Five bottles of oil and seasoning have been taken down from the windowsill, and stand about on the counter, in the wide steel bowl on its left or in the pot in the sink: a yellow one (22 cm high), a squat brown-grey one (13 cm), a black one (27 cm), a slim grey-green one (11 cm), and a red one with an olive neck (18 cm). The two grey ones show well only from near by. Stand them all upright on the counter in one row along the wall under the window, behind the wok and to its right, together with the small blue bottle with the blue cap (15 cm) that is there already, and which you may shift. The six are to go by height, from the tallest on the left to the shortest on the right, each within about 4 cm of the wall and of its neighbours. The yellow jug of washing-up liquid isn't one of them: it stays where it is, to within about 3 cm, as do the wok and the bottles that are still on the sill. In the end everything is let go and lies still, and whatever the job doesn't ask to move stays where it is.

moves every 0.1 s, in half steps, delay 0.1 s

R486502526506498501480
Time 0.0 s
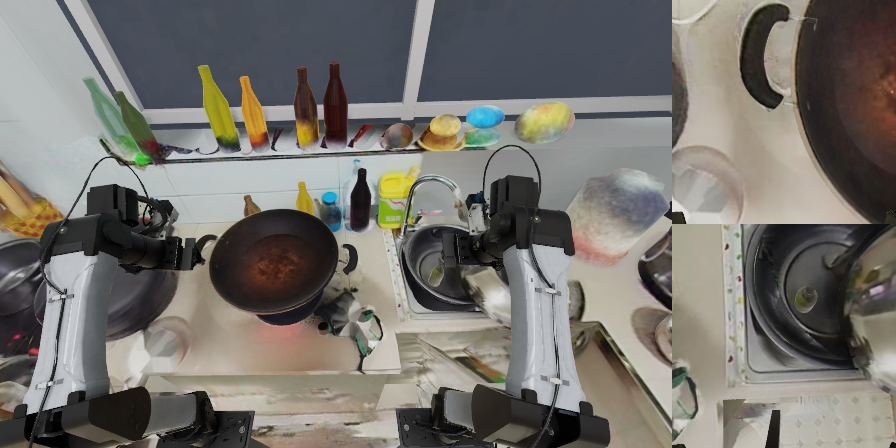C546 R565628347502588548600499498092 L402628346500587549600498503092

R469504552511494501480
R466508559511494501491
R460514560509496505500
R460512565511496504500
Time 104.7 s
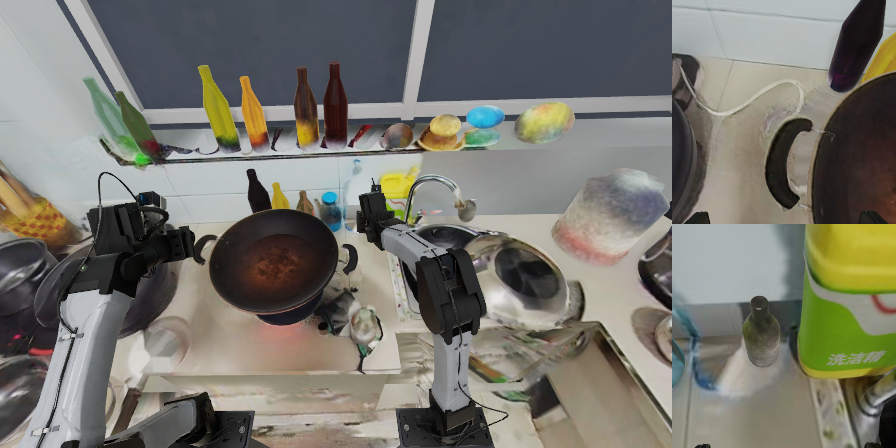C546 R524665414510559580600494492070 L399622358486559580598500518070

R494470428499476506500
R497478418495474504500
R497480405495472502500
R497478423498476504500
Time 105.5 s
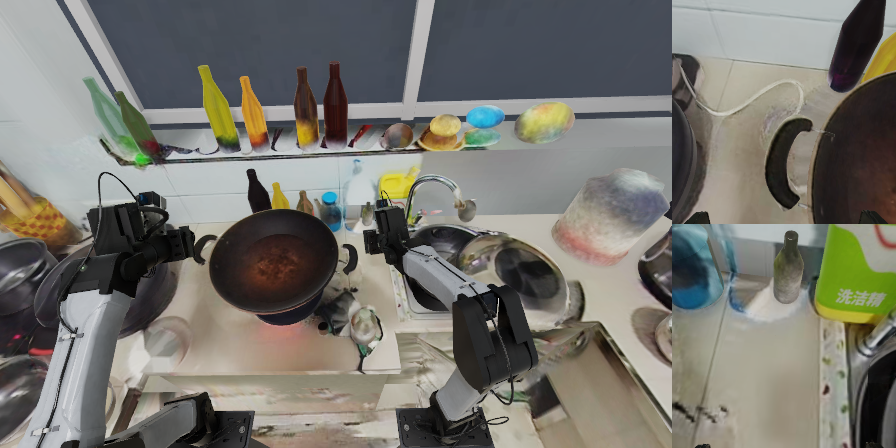C546 R525661391494564576599495513070 L399622358486559580598500518070

R483488422498476504500
R482496412495476502500
R481500398492474502500
R477492421496476503500
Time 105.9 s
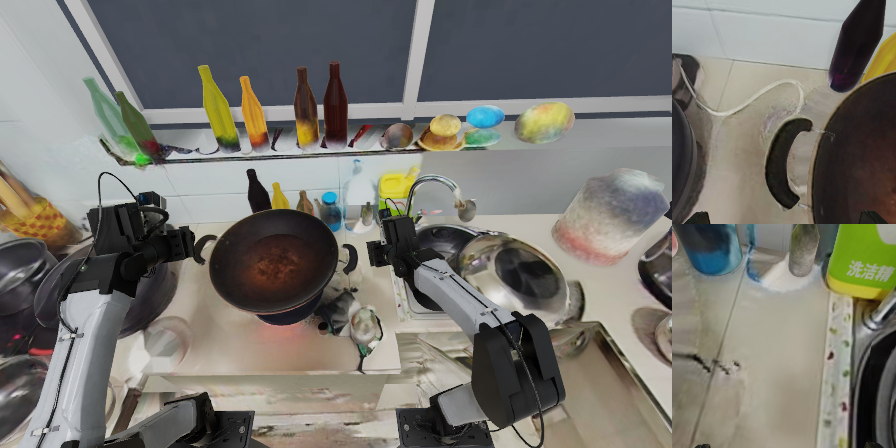C546 R525660379488567573598495521070 L399622358486559580598500518070

R473494421498476504500
R473502412494474503500
R473504396492474502500
R474498422495478504500
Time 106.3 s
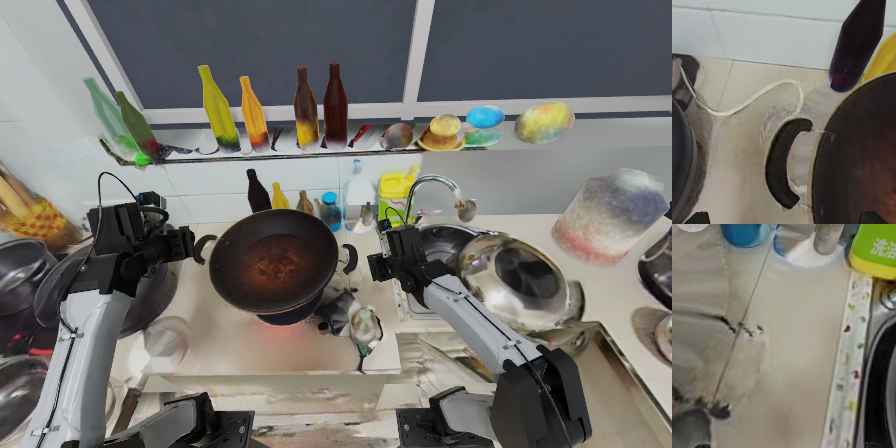C546 R524659367482569570595495530070 L399622358486559580598500518070

R474500422498478504500
R477508412494476503500
R476510398492474502500
R479502422497478505500
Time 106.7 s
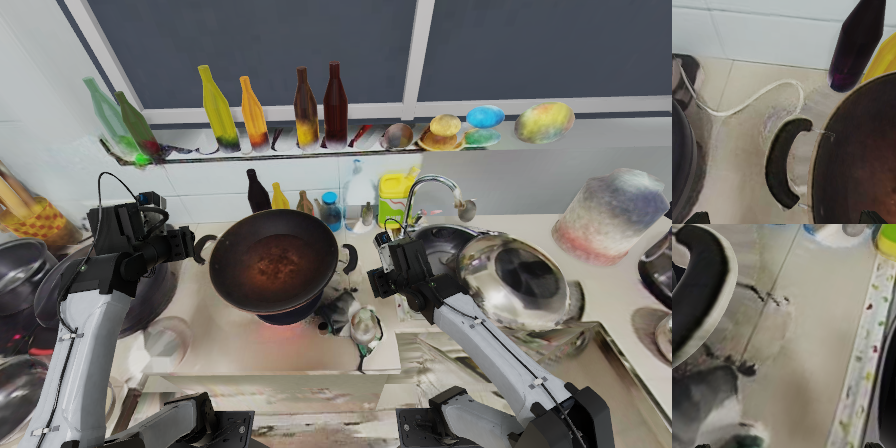C546 R522658355476571566592495539070 L399622358486559580598500518070

R479504422497478505500
R480512412492476502500
R479512406492474502500
R481506426495478504500
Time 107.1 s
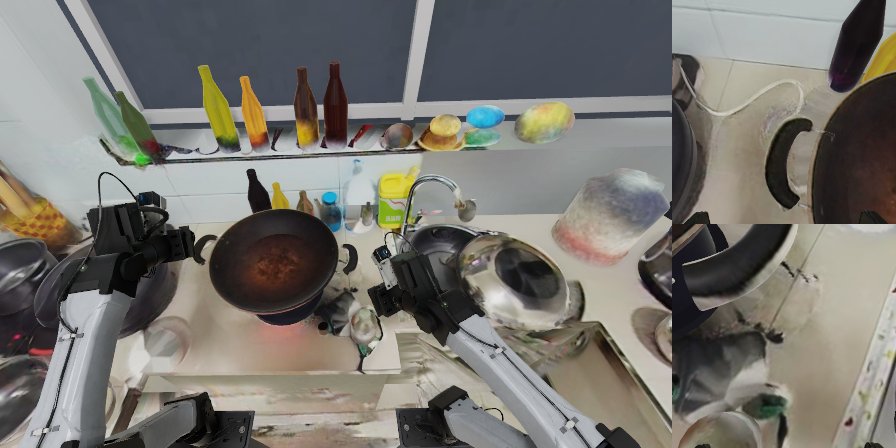C546 R520657344471572563589496546070 L399622358486559580598500518070

R485510435495482504500
R487516440495484502500
R488516443494484503500
R489514453495488504500
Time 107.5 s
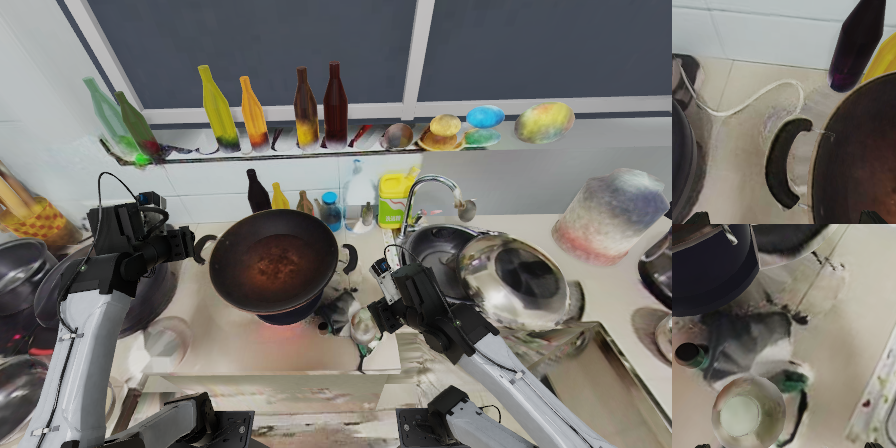C546 R518655334465573559584497554070 L399622358486559580598500518070

R491516458495490504500
R491518463494492503500
R494518465494492503500
R495518468494494503500
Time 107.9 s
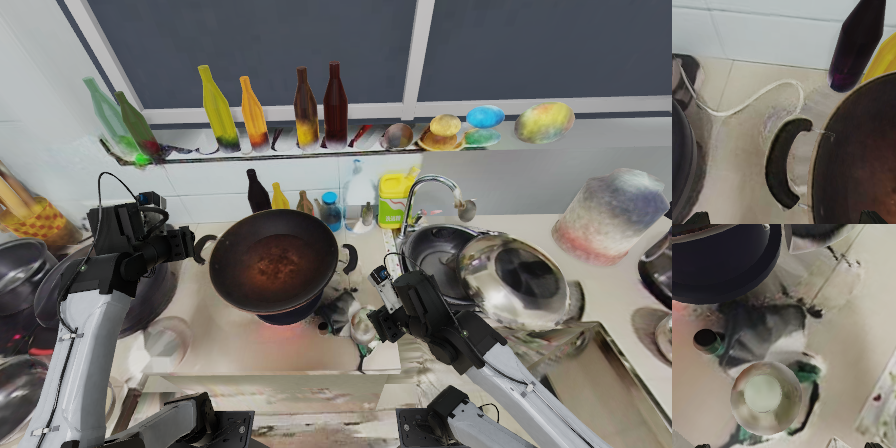C546 R517655329462573557581497558070 L399622358486559580598500518070

R495516468494494503500
R496516470494494503500
R496516477494496503500
R496516482495498504500
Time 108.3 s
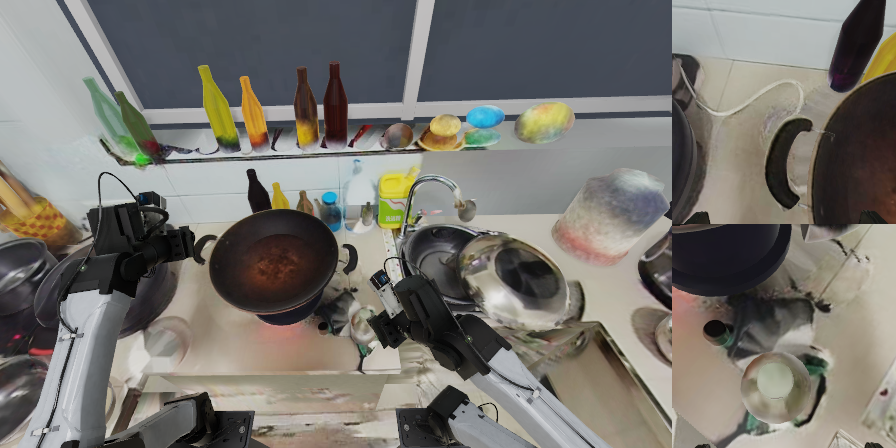C546 R517655326460573556580497560070 L399622358486559580598500518070

R495518484496498503500
R495518484
R499518486
R500516488
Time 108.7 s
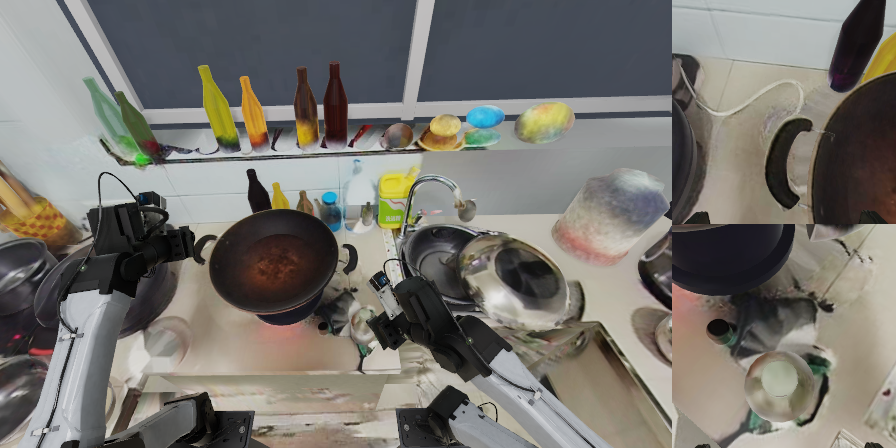C546 R517656325460573555579498561070 L399622358486559580598500518070

R499510490
R497506494
R497504496
hold
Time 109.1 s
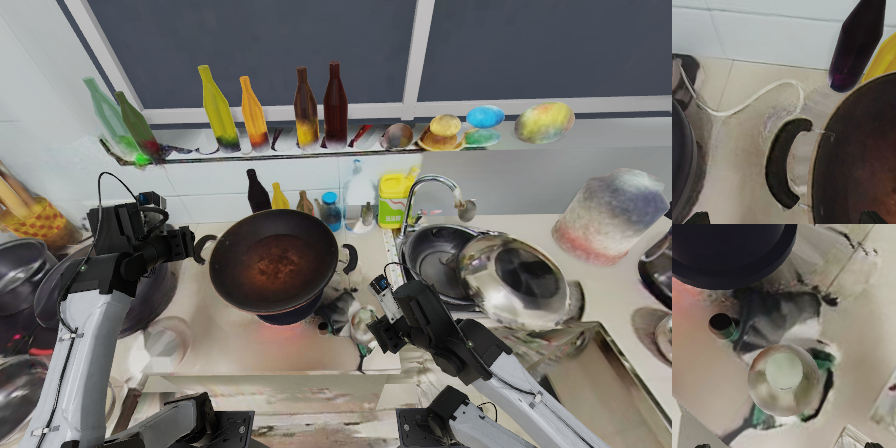C546 R517657324460574554579499561070 L399622358486559580598500518070

hold
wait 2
R489518512504498505500
R479534525509498509500
R475550529510498510500
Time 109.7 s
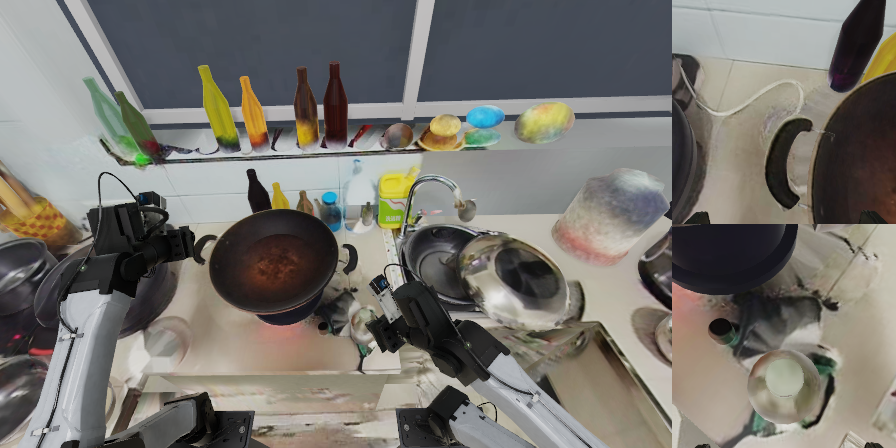C546 R515658326458571556579499561070 L399622358486559580598500518070

R478550527510500508500
R482544524506500506500
R486536522505500503500
R490526515
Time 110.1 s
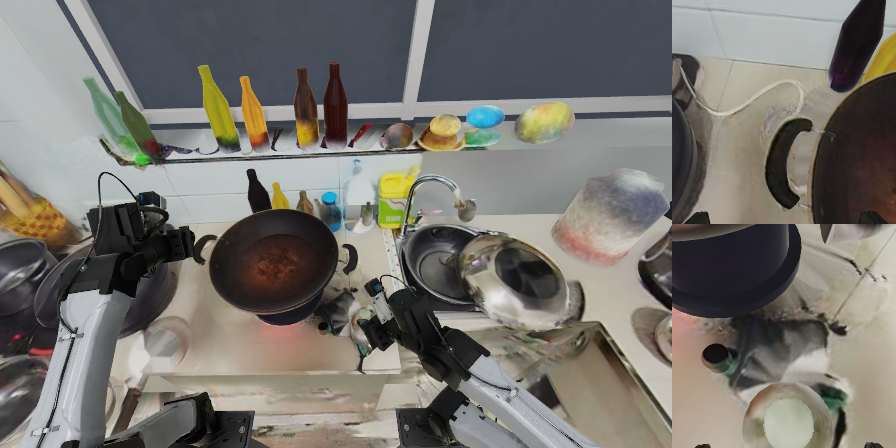C546 R511665331453564561579500561070 L399622358486559580598500518070

R493524512502500501500
R492518514
R493518512
R493516512502500501500
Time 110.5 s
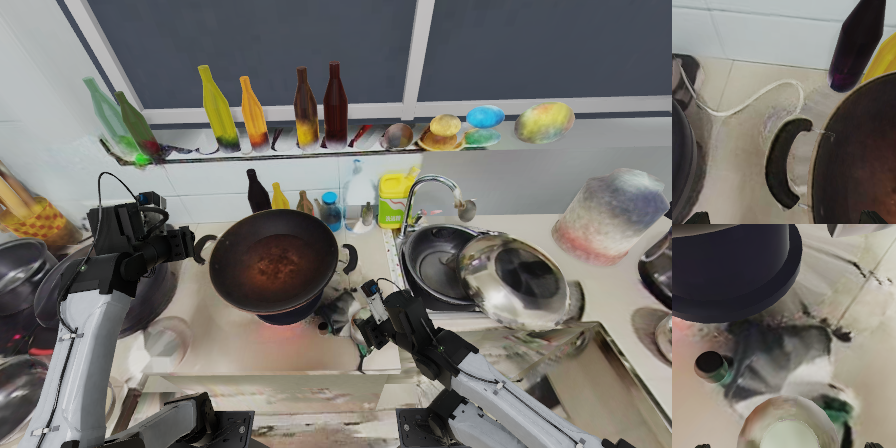C546 R510669333452562562579500561070 L399622358486559580598500518070

R493516512
R494516511
R495516509500500500500
R496510507
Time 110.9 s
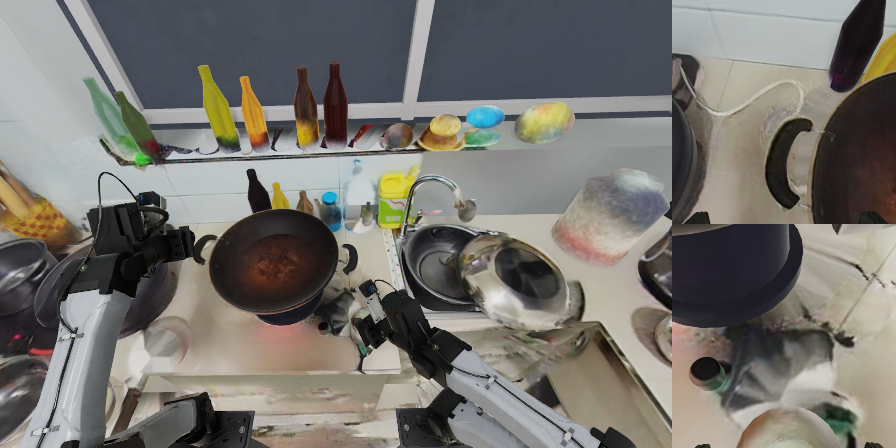C546 R508671335452561563579500561070 L399622358486559580598500518070

R500506504
R501504503
R500502504
hold
hold
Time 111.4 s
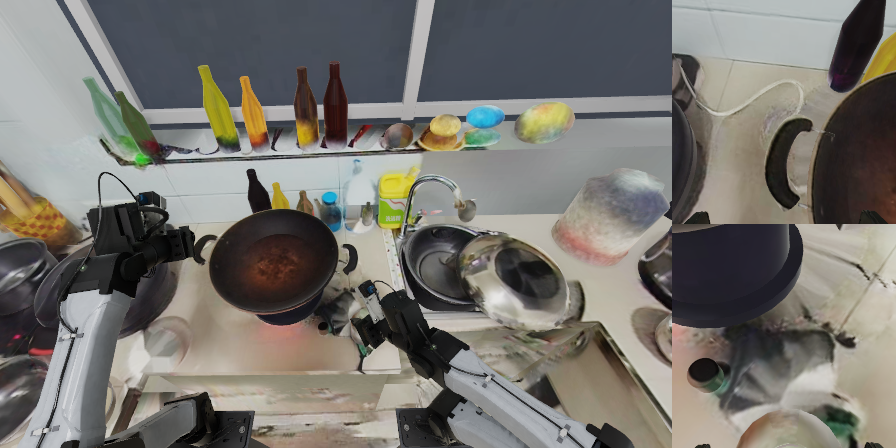C546 R508672335452561563579500561070 L399622358486559580598500518070

hold
hold
hold
hold
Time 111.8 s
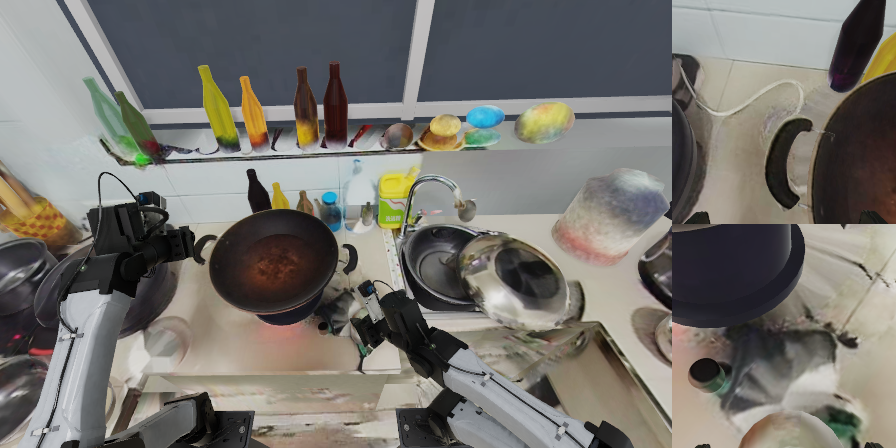C546 R508672335451561562579500562070 L399622358486559580598500518070

hold
R500498500503500499460
R500498500503500499460
R502500501501500498466
R503500499501500498484
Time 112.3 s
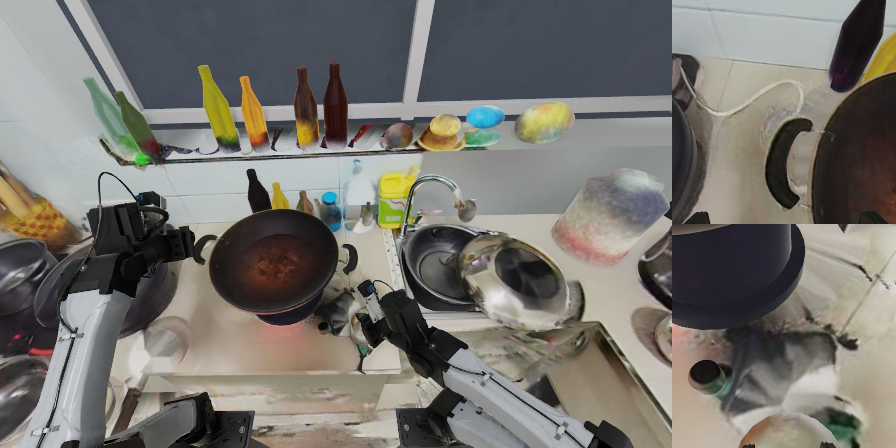C546 R507672335451561563579500561030 L399622358486559580598500518070

R501500498500500500486
R501500498500500500487
R501500498500500500487
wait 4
R501482498507500504490
R501464498511500508490
R508442527508502507490
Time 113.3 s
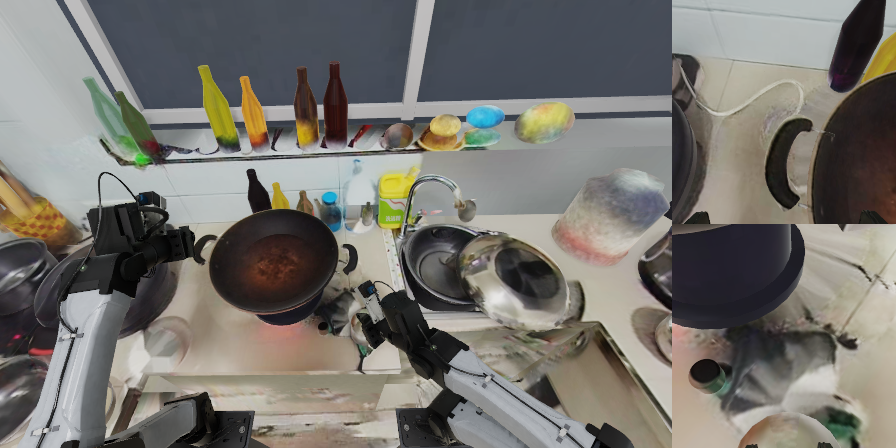C546 R508672335451560563579500562028 L399622358486559580598500518070

R512426557504506505490
R512420582504506502490
R505414591508502507490
R506426590506500506490
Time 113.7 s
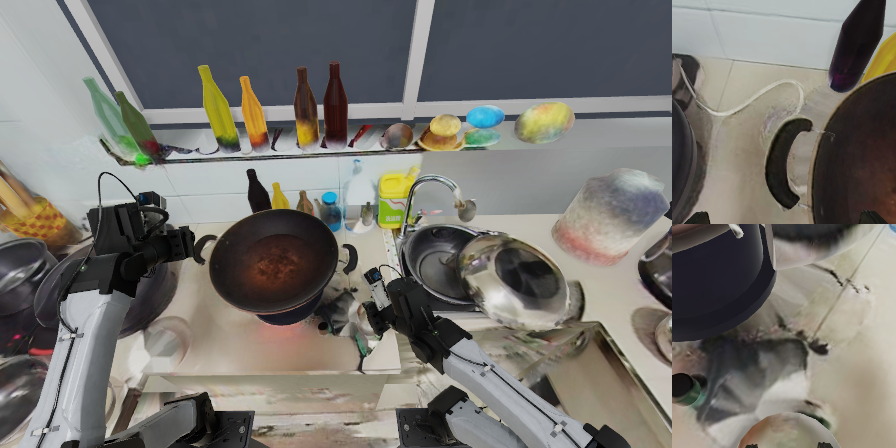C546 R512667343456562565582500557028 L399622358486559580598500518070

R499444564506496506490
R497450564507496504490
R500452575507498504490
R505450591507500504490
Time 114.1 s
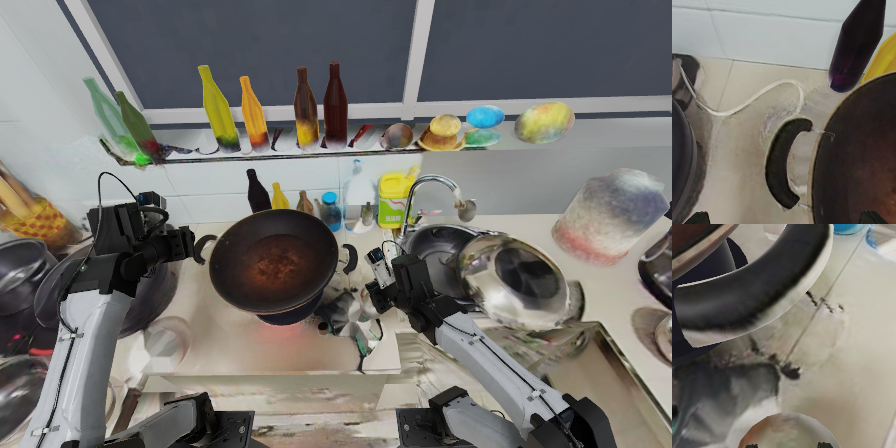C546 R515664353458564564584500555028 L399622358486559580598500518070

R501450573509500505490
R495450575511500506490
R494450586511500508490
R497454601511502508490
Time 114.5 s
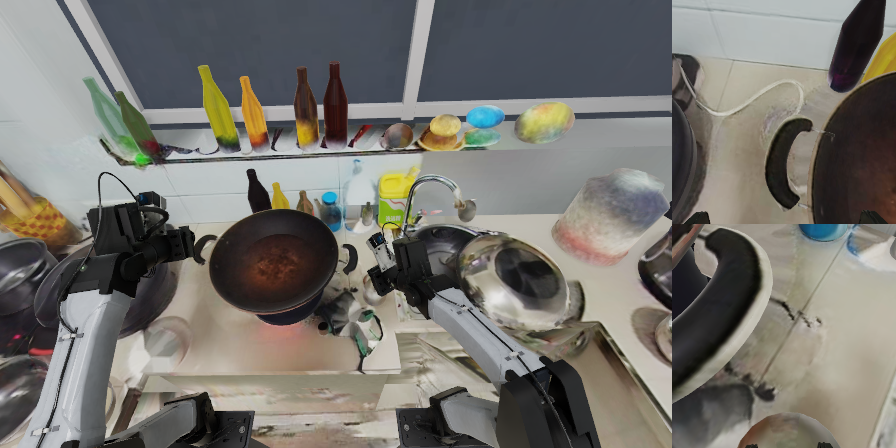C546 R517663364460566564585501552028 L399622358486559580598500518070

R495456579512502507490
R491456579511502506490
R489456587511502506490
R491456604512504507490
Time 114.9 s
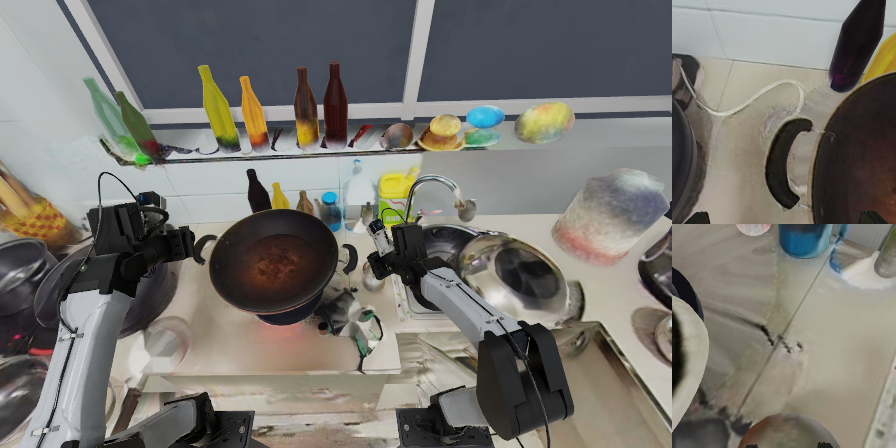C546 R517663375462566565587501550028 L399622358486559580598500518070

R494462581512504507490
R489462583512504507490
R487460591511506506490
R484460608512508507490
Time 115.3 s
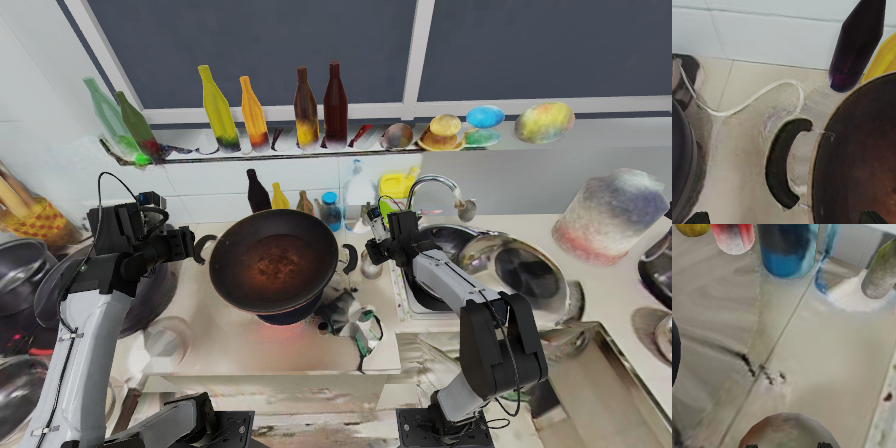C546 R517663387463566565587501548028 L399622358486559580598500518070

R491464584511508506490
R492468582511510506490
R488466592511512506490
R483468605511514506490
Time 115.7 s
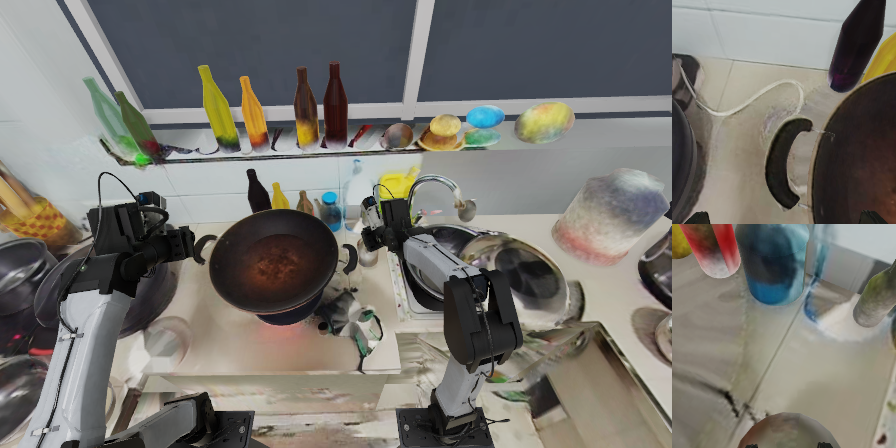C546 R514663399464565567588500547028 L399622358486559580598500518070

R488472580508512507490
R485476576508514507490
R482476583508514507490
R477476599511516506490
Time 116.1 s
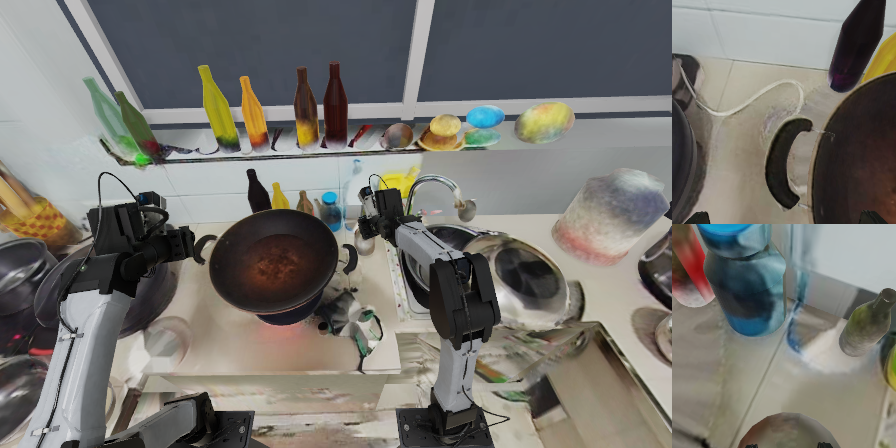C546 R513664411468564569591500542028 L399622358486559580598500518070

R479478575508512507490
R474482572508512507490
R472482580509512505490
R469480590511512506490
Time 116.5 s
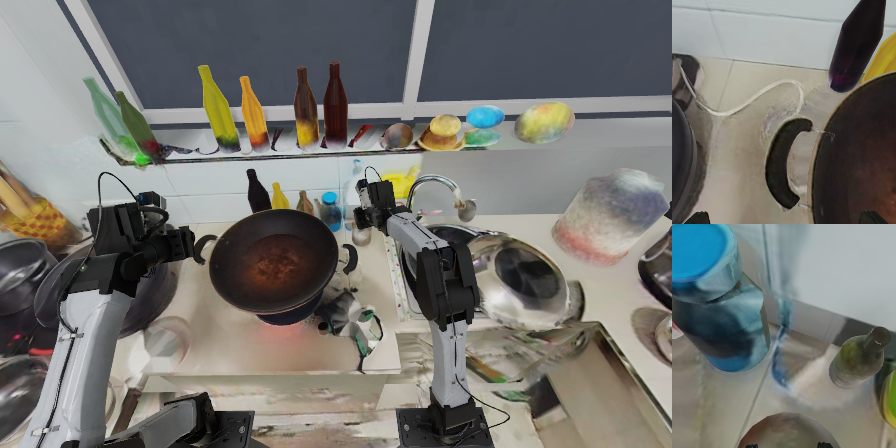C546 R511666423472564571593500537028 L399622358486559580598500518070

R473488583509512505490
R477488572509512505490
R483484557511512506490
R484482546511510506490
